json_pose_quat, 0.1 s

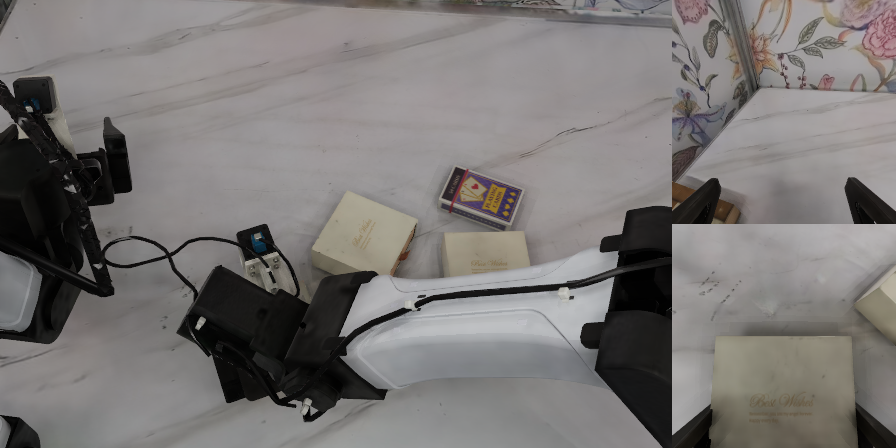R 186 88 35, 47 23 -85, 43 -90 0, 92. L 369 343 121, 94 29 -19, 28 -96 -9, 94. Camera -111 9 707, 55 4 -83, 8 -100 1
{"right": {"position": [0.186, 0.088, 0.035], "rotation": [0.062, -0.938, -0.212, -0.266], "gripper": 0.092}, "left": {"position": [0.369, 0.343, 0.121], "rotation": [0.125, -0.768, -0.080, -0.623], "gripper": 0.094}}

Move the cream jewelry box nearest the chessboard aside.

{"right": {"position": [0.187, 0.086, 0.069], "rotation": [0.056, -0.938, -0.213, -0.268], "gripper": 0.089}}
